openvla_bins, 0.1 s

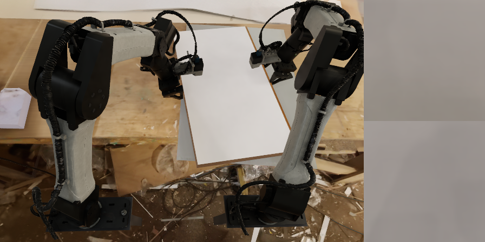R 313 -170 760, -25 47 84, -15 -88 45, 75. L -12 -116 716, 39 36 85, 13 89 -44, 76. Camera 618, 2 -46 -89

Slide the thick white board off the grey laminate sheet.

131 127 129 129 130 127 206 128 128 128 127 128 128 208
